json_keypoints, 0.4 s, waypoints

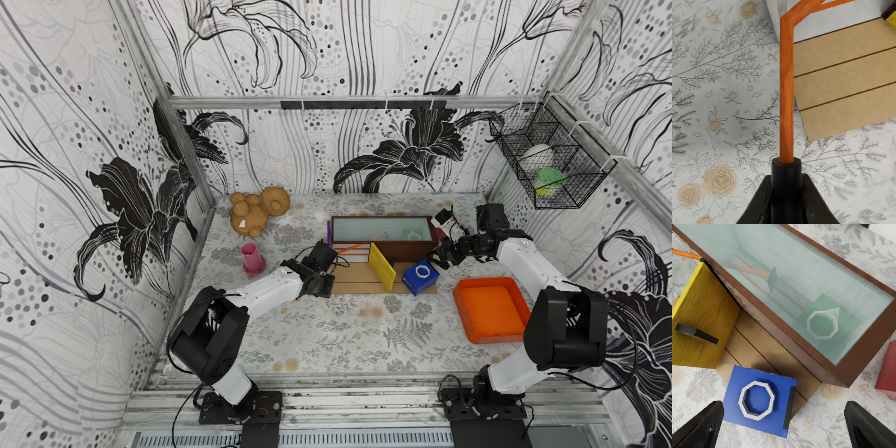R 379 -241 159, 46 49 -74, 67 -74 -8, 88. L 307 112 80, 42 -14 -90, -30 -95 0, 17. Camera -146 69 908, 64 -1 -77, -2 -100 0
{"right": {"points": [324.0, -300.7, 248.1, 342.5, -201.6, 163.6, 415.1, -281.1, 155.2]}, "left": {"points": [256.9, 128.0, 187.5, 301.5, 94.3, 79.8, 312.5, 129.3, 79.6]}}

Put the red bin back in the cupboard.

{"right": {"points": [364.5, -334.9, 254.5, 392.6, -241.5, 165.9, 451.9, -332.5, 155.9]}, "left": {"points": [238.9, 133.6, 187.6, 290.0, 115.3, 80.1, 293.7, 134.9, 80.4]}}
